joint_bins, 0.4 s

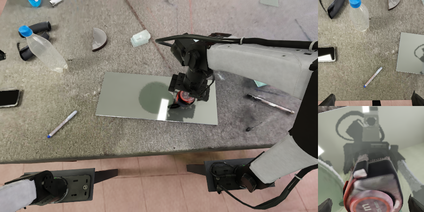R joints 28 108 72 -55 1 48, 293 -141 48, -1 0 -100, -33 -94 1, 92. L joints 11 78 98 -85 7 11, 275 338 319, 46 -3 -89, -2 -100 2, 92. Camera 57 -6 571, 35 -5 -93, -6 -100 3

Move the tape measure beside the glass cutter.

128 130 123 135 128 128 255 128 128 128 128 128 128 255
